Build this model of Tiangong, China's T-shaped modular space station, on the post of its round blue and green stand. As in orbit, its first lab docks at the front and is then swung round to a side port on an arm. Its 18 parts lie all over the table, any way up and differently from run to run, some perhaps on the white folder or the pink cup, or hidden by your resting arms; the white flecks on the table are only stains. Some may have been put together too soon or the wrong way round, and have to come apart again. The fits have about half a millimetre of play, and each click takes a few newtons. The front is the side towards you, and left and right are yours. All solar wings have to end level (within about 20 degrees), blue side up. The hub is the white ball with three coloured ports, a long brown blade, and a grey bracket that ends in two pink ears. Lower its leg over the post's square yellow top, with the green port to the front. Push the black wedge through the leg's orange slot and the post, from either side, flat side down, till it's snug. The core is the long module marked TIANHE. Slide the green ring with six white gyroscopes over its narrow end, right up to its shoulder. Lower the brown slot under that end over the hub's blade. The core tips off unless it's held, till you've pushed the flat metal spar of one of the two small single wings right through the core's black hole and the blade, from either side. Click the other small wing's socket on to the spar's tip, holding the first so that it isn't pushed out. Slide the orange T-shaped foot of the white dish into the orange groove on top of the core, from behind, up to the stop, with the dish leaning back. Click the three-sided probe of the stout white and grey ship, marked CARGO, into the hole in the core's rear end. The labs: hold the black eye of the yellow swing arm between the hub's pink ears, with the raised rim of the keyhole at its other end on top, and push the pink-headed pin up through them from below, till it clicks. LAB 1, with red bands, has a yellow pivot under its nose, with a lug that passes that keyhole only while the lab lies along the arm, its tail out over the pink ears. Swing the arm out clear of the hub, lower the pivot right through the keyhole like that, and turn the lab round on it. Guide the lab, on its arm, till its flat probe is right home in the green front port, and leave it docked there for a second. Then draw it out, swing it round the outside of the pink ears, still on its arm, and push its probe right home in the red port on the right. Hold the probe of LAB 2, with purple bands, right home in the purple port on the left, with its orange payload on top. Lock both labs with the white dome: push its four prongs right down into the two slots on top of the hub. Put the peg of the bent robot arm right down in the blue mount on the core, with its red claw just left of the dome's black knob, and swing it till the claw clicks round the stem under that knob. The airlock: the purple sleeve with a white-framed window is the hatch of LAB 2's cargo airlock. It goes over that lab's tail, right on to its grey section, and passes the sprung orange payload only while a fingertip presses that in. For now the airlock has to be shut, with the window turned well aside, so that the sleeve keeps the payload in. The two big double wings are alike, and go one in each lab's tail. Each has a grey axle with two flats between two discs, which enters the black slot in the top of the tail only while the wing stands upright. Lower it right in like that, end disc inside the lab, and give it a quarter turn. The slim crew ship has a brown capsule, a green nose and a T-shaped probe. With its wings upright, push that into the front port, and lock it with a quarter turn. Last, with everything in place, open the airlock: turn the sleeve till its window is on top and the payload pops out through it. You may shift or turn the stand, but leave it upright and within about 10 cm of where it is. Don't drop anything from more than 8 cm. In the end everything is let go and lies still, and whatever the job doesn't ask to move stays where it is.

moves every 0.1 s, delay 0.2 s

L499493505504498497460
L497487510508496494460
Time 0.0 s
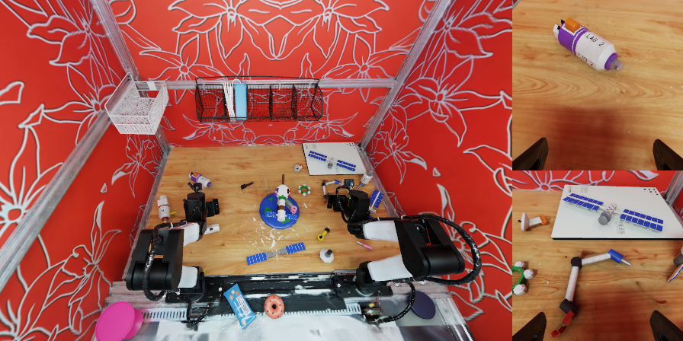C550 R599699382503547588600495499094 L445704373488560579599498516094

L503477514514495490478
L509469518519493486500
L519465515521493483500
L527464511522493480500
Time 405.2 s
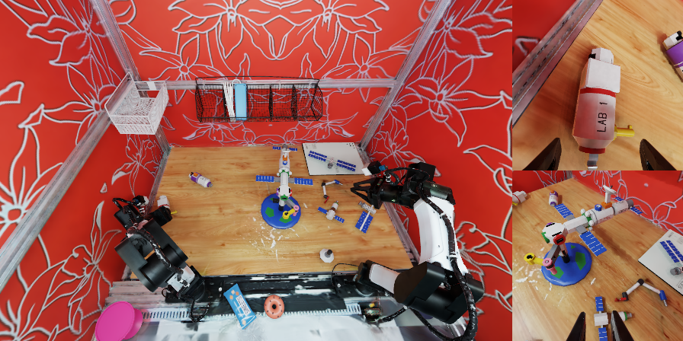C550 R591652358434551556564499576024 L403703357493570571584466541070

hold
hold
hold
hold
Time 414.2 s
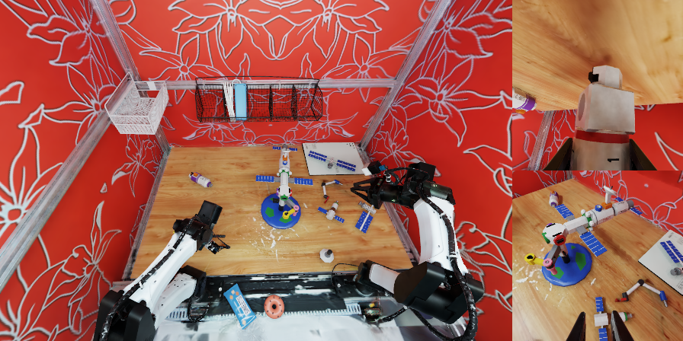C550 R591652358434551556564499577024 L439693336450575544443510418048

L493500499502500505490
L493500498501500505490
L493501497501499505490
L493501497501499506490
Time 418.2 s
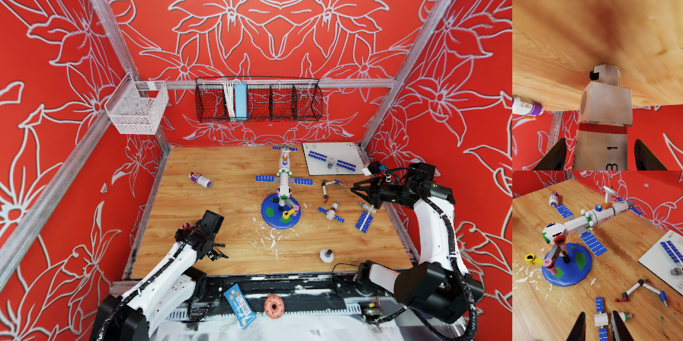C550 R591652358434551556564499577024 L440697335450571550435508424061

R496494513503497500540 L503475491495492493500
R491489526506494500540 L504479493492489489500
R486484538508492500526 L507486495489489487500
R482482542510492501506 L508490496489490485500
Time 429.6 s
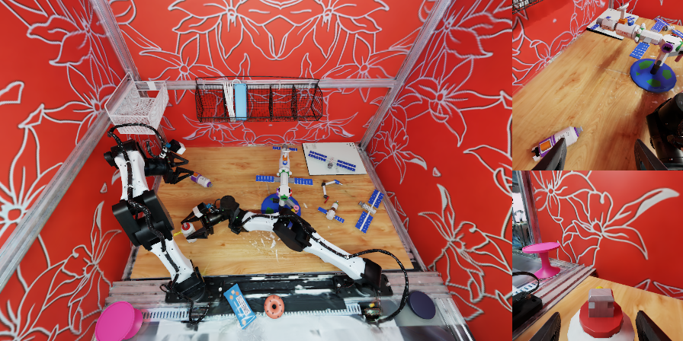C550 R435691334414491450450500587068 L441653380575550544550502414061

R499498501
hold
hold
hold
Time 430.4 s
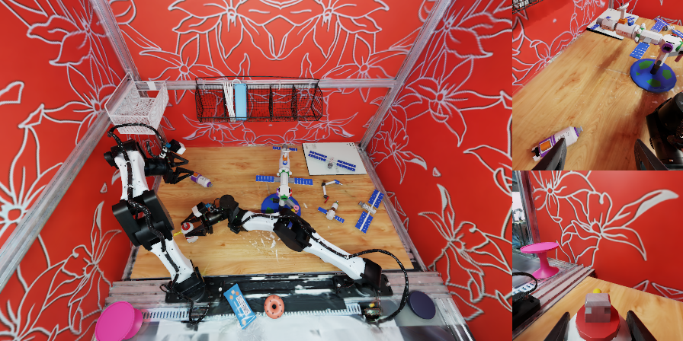C550 R434691335414491451450499587048 L441653380575550544550502414061

R501500499499499500460
R501500500500499500460
hold
hold
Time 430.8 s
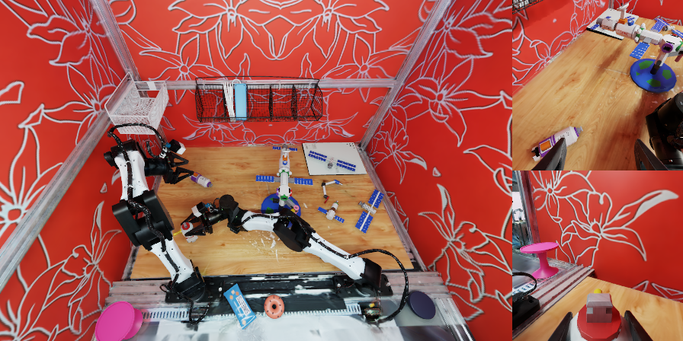C550 R434691335414491450450499587046 L441653380575550544550502414061

hold
hold
R502492502
R503484503500501500490
R508470506500502499490
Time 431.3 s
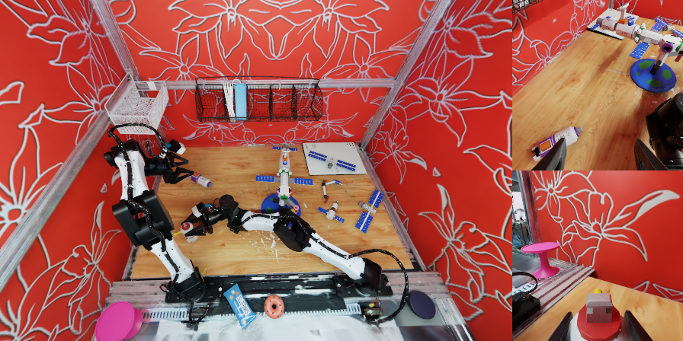C550 R434691334414491450450499587046 L441653380575550544550502414061

R513456508500504498490
R525441515502507496490
R534426523505510497490
R528427521507508502490
R531420525510510503490
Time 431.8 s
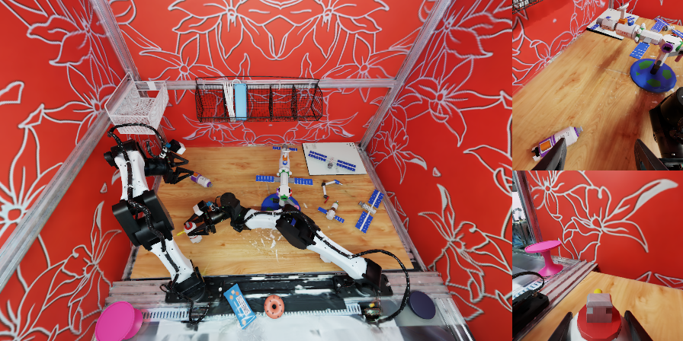C550 R439689335412498452452507587046 L441653380575550544550502414061

R536427525511512500490
R547437525510513494490
R551434527511514492490
R538445521510511496490
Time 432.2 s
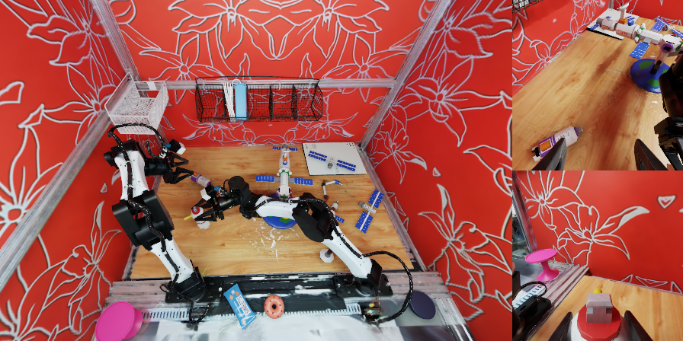C550 R448673343409503460460505591046 L441653380575550544550502414061

R539452518511510494490
R542464516510510490490
R546472514509510486490
R549468514511509486490
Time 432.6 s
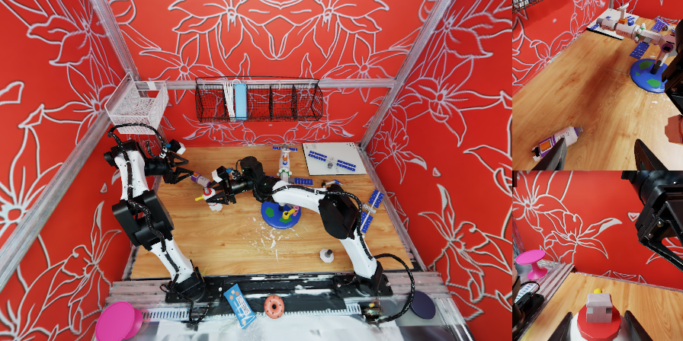C550 R460658353405512472471499596046 L441653380575550544550502414061

R542468511511508490490
R542468510511507490490
R543468508512506489490
R537468505511504491490
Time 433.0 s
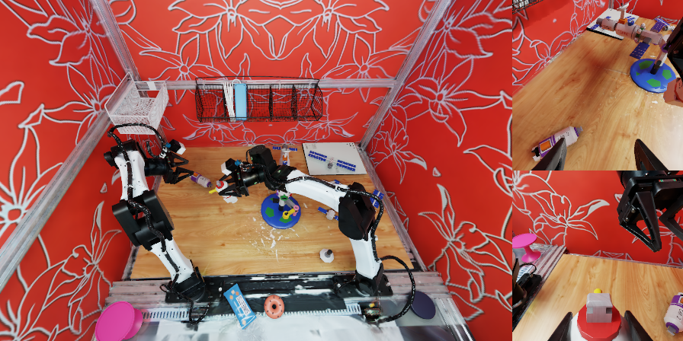C550 R471655359406528481480498598046 L441653380575550544550502414061

R542466504513504490490
R547468504514503488490
R540471500512502490490
R544475499512502488490
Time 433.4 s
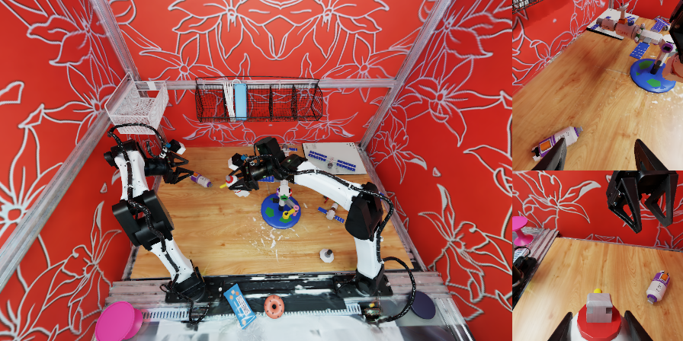C550 R481652363410541488484494599046 L441653380575550544550502414061

R548479497513501485490
R542481495511500487490
R546483494512499485490
R550487492512499482490
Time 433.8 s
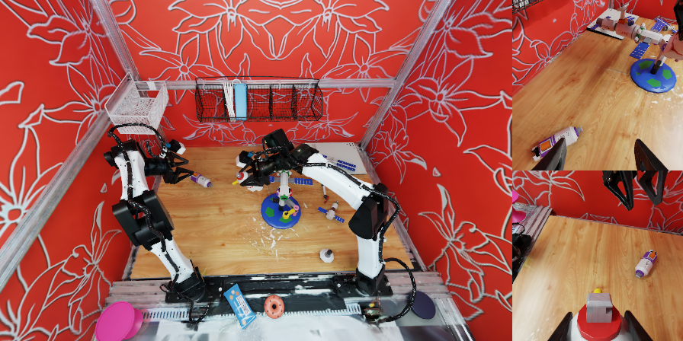C550 R491651366416555494485489598046 L441653380575550544550502414061

R542487490511498485490
R546490488511497483490
R549494486511496480490
R541492487509496485490
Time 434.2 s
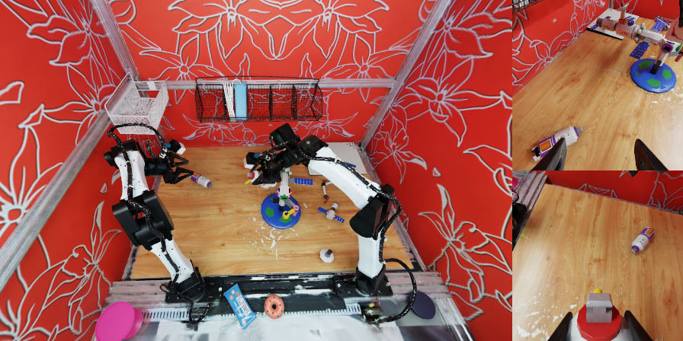C550 R502652367427568498483484597046 L441653380575550544550502414061

R542495484509494483490
R543499480509492481490
R546504476508490477490
R548506474508489476490
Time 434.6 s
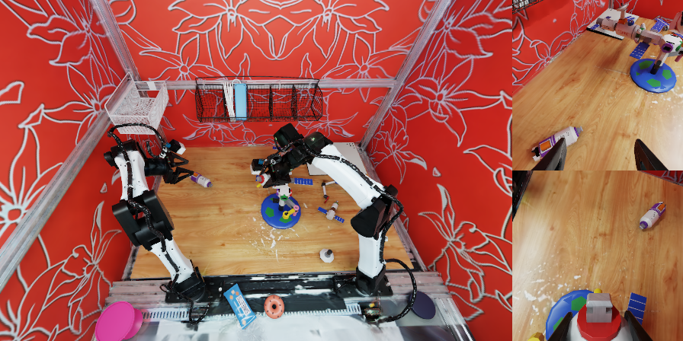C550 R511655366441580500476483595046 L441653380575550544550502414061

R547510471506488475490
R545514468505487474490
R539519464502486475490
R533519466501486477490
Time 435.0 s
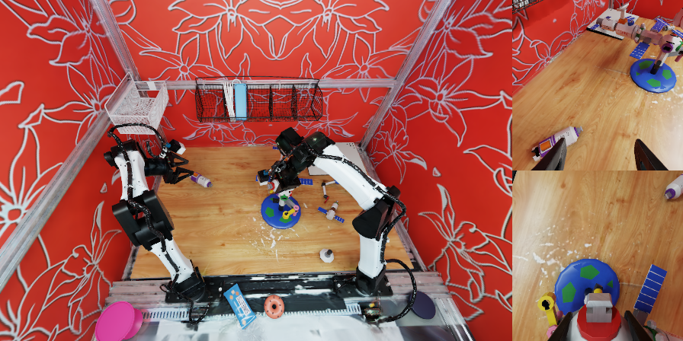C550 R522661362460592500465484592046 L441653380575550544550502414061

R528515471500488481490
R523506478501491487490
R519504481501493490490
R517503483501494491490
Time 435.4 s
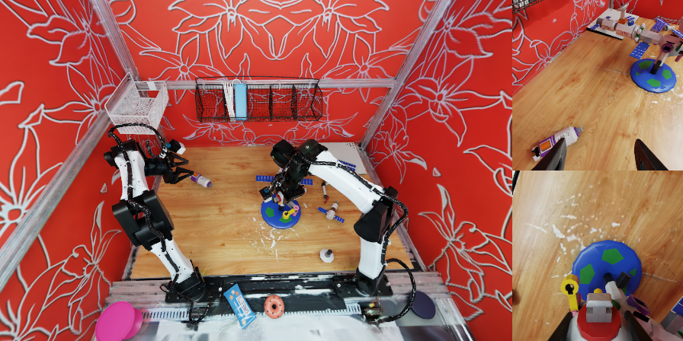C550 R528669355480598497452493587046 L441653380575550544550502414061

R515502483501494492490
R513501483501494494490
R512501484500494495490
R512500485500495495490
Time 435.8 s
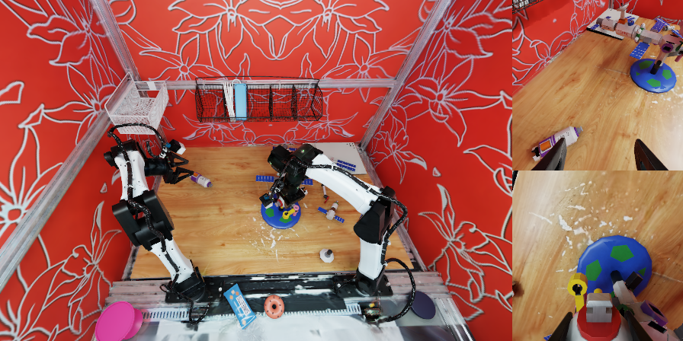C550 R530673353487599497448496586046 L441653380575550544550502414061

R511498486501495495490
R511499486500495495490
R512498487500495496490
R512496488500496496490
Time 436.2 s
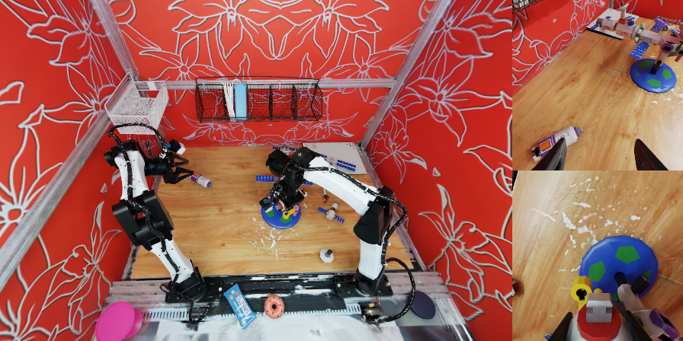C550 R530675352490599496446498584046 L441653380575550544550502414061

R512495489500496497490
R511494489500497497490
R511493489500497497490
R511493488500497497490
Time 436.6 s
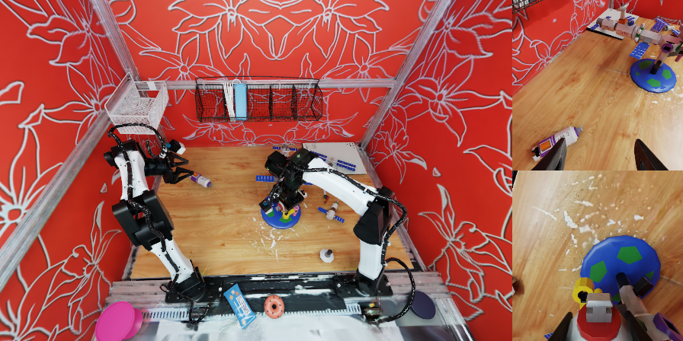C550 R530676352492600497445498584046 L441653380575550544550502414061

R510493489500497498490
R509494491
R507496495
R503500498
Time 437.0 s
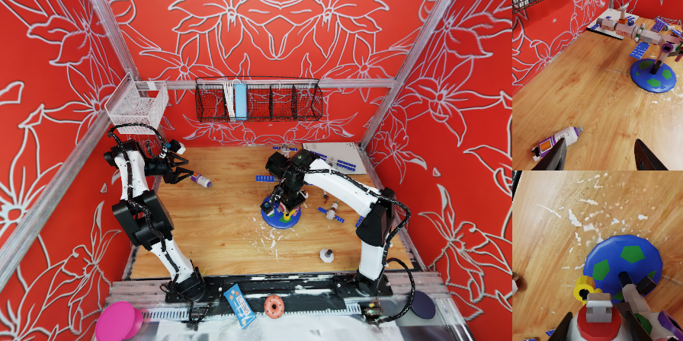C550 R532675350493600497443498582046 L441653380575550544550502414061

R501503499
R500503500
R500503501
R499502501
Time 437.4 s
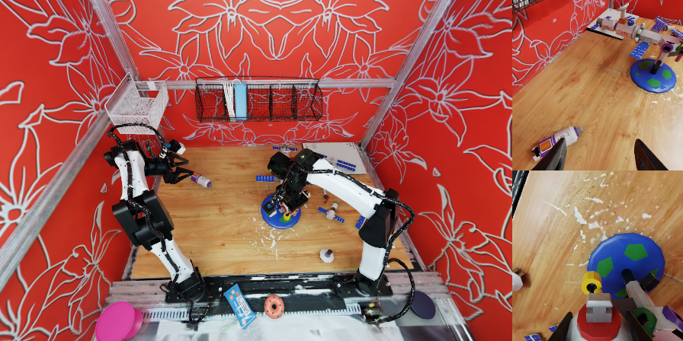C550 R533674348494600497443499582046 L441653380575550544550502414061

R499501501
R499501501
R499501501
R499501501
R499501501
R499501501
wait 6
R501501499499497499490
R502501497499494498490
R503501495499491497490
R504501494499490496490
R504501494499492497490
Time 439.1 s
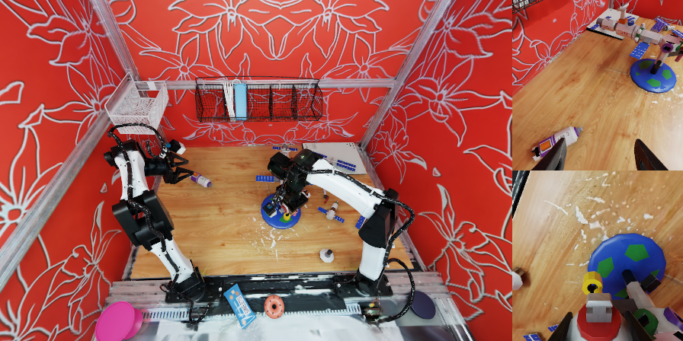C550 R533674348494600497441499581046 L441653380575550544550502414061

R503501495499494497490
R503501496499496498490
R503500496499497498490
R503501496499498498490
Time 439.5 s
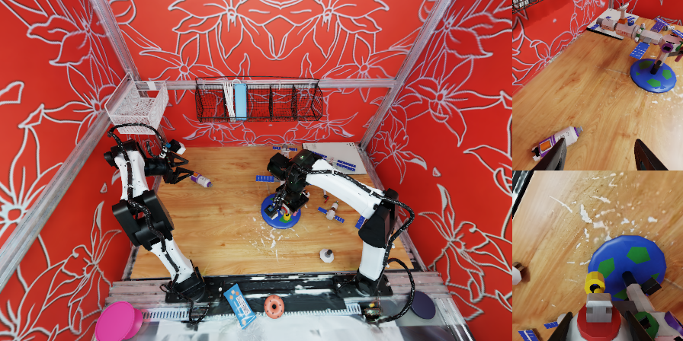C550 R534674348495600496436500577046 L441653380575550544550502414061

R503501496499498498490
R503501497
R502500497
R502500498
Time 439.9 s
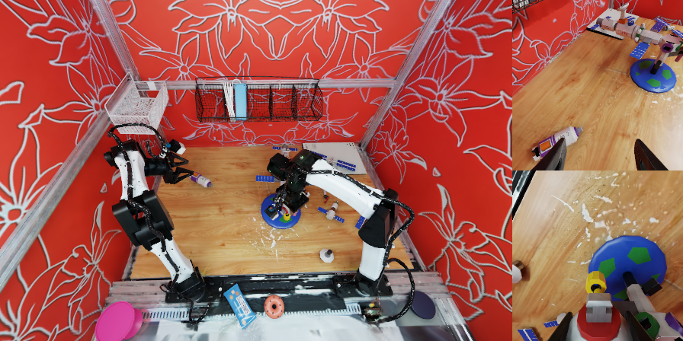C550 R534674347496600496435500576046 L441653380575550544550502414061

hold
hold
hold
hold
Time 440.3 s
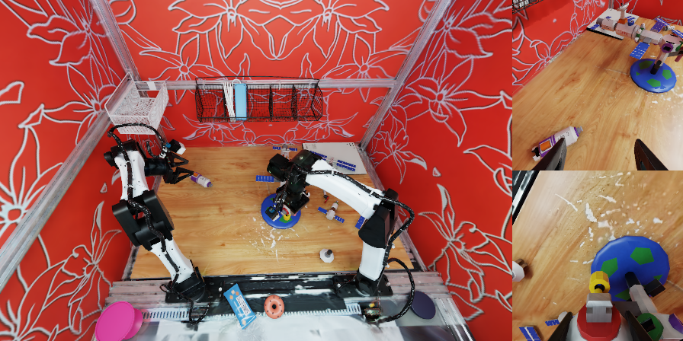C550 R535674347497600495434502575046 L441653380575550544550502414061

R498501501
R497501502501501501490
R497501502
R497501502
R497502503
R497503503501501500490
R497504503
R498504502
R498505502500501499490
R498505502
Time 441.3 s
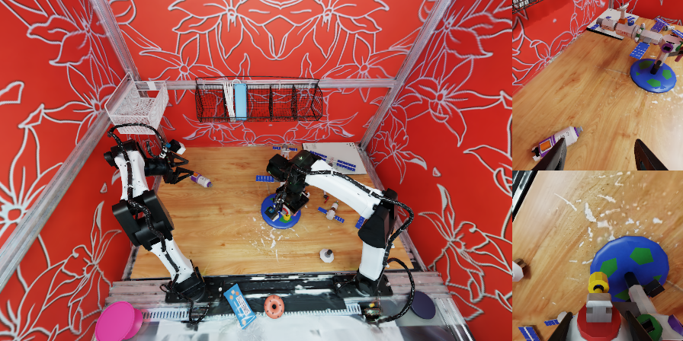C550 R534675347497600496434501575046 L441653380575550544550502414061

R498504502
R498502502
R499501502
R499500501
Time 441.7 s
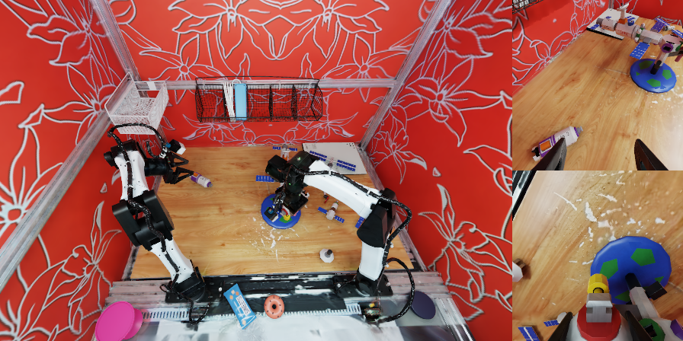C550 R534676347498600495434503575046 L441653380575550544550502414061

hold
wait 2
R499503501
R500506501
R500507501
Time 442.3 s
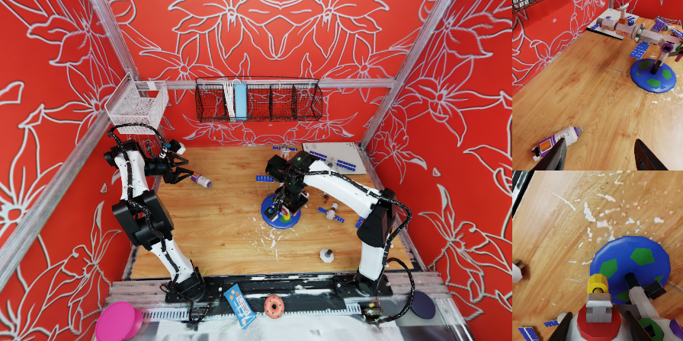C550 R534676347498600496434502576046 L441653380575550544550502414061

R501507501
R501506502
R501505502
R501505502
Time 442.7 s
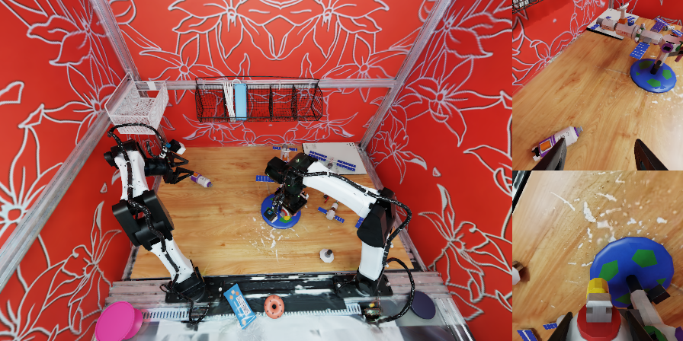C550 R534679347499600495435503576046 L441653380575550544550502414061

R501504503
R501503502
R501504502501500502490
R502505502
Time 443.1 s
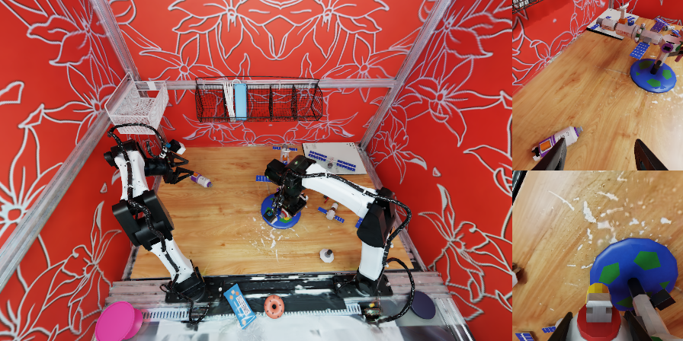C550 R534681347499600495435503576046 L441653380575550544550502414061

R501504503501500503490
R500500500500500500490
R500500500
hold
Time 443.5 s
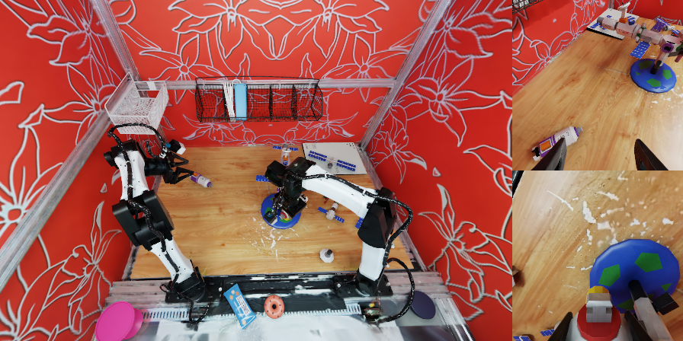C550 R534683347499600495435503576046 L441653380575550544550502414061

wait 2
R501500502500503501490
R502499502500505501490
R502499502499507502490
R501499501499508503490
R500499501499509503490
R500498500499510504490
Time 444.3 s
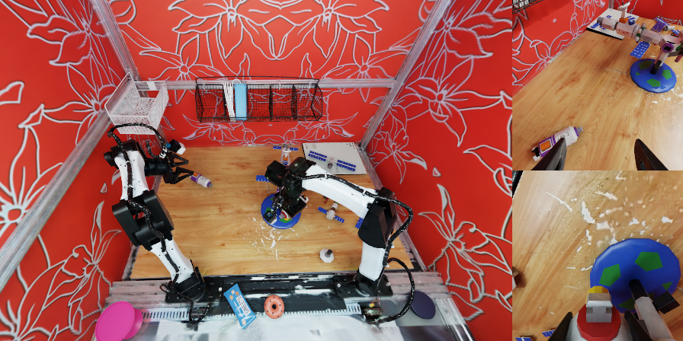C550 R534683347499600495437503577046 L441653380575550544550502414061

R501498500499510504490
R501498500499510504490
R501498500499510504490
R501497500499510505490
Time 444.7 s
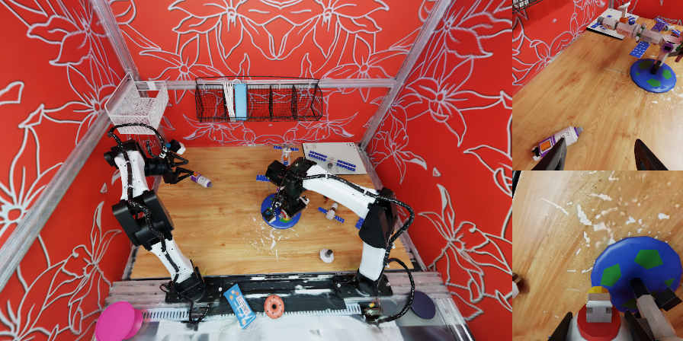C550 R534683347497600495443502582046 L441653380575550544550502414061

R501497500499507504490
R501497500499505504490
R501497500499503503490
R501497500499503503490
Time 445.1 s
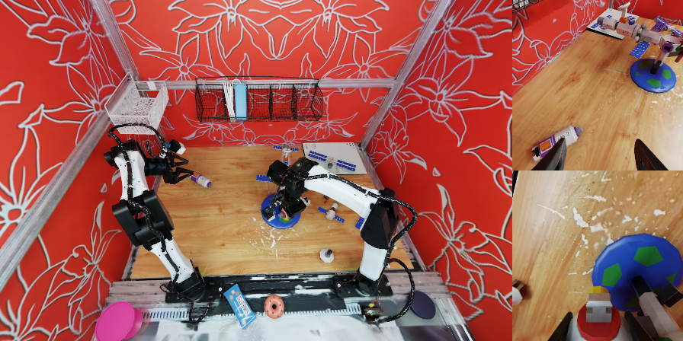C550 R534683347495600495449502586046 L441653380575550544550502414061

R501497500499502503490
R501497500
R501498500
R500498500
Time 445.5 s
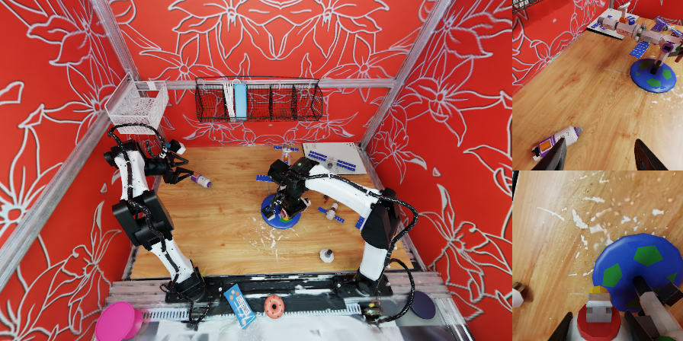C550 R534682347493600494450502587046 L441653380575550544550502414061

hold
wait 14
R498498499500505500490
R497498498501510500490
R497498499501514500490
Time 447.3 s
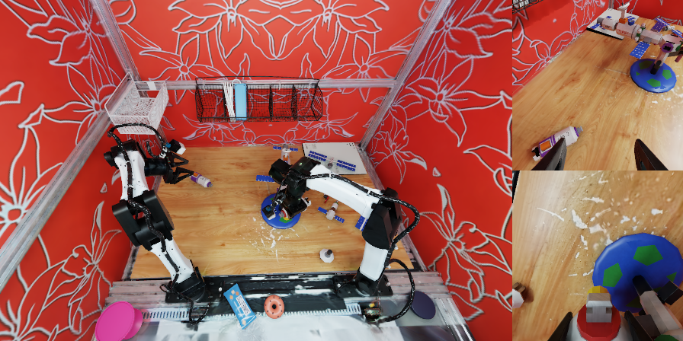C550 R534682348493600494451502587046 L441653380575550544550502414061

R497498500501517500490
R497499501501519500490
R497500501501519500490
R497500500501520500490
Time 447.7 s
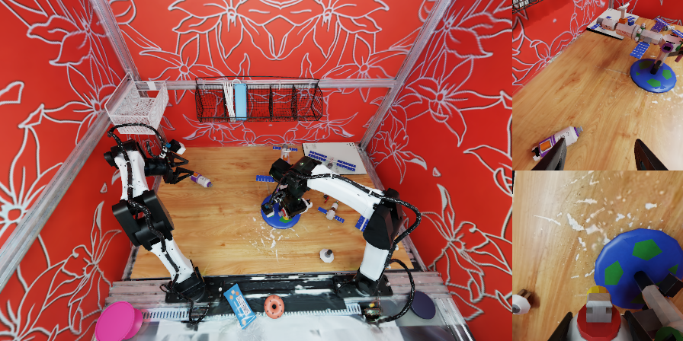C550 R534682348492600495462502593046 L441653380575550544550502414061

R498500500501520500490
R498500500501520500490
R497500501501519500490
R497500501501519499490
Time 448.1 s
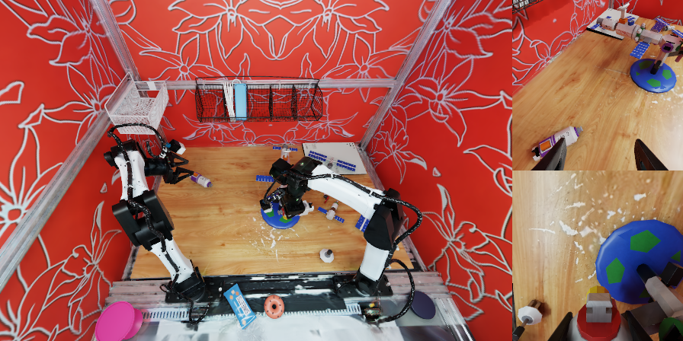C550 R534682348491599496480502598046 L441653380575550544550502414061

R497500501502519499490
R497500501502519499490
R497500502502519499490
R497500501502520499490
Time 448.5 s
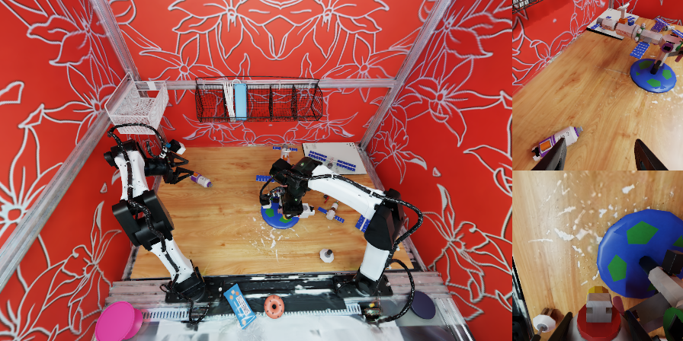C550 R534682348491600497499503600046 L441653380575550544550502414061

R497500501502520499490
R497500502503520499490
R497500502503519500490
R497500502503519500490
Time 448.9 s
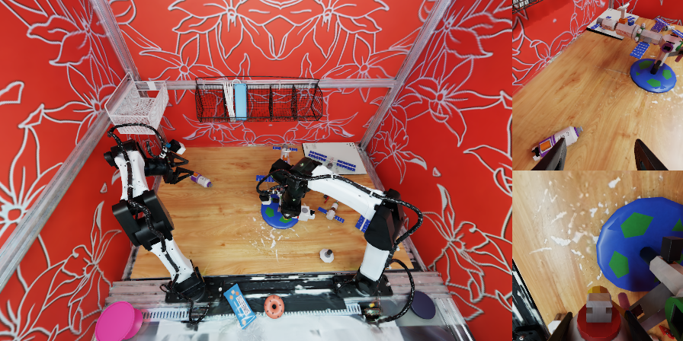C550 R534682348492600498518504598046 L441653380575550544550502414061

R497500503503519500490
R497500503503520499490
R497500503503520499490
R497500503503520499490
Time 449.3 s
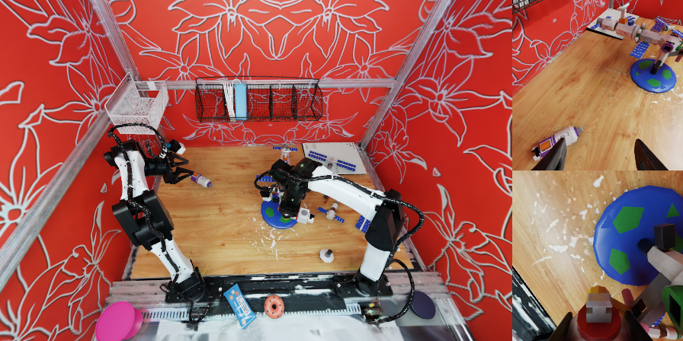C550 R534682348492600500535503594046 L441653380575550544550502414061

R497500504503519499490
R497500504503519499490
R497500505503519499490
R497500505503520499490
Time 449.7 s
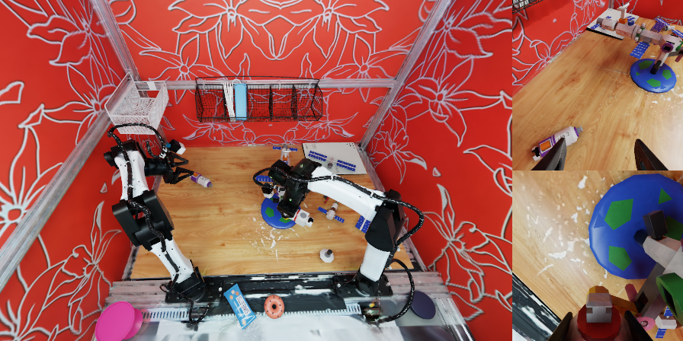C550 R534682348493600501552503585046 L441653380575550544550502414061

R496500505503520499490
R496500505504520499490
R496500506504520499490
R496500506504520499490
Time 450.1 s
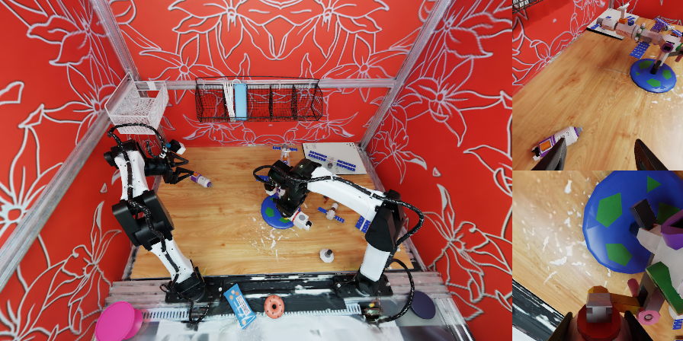C550 R534682349494600502567503574046 L441653380575550544550502414061

R496500507503520499490
R495500506503519499490
R495500506503519499490
R495500506503519499490
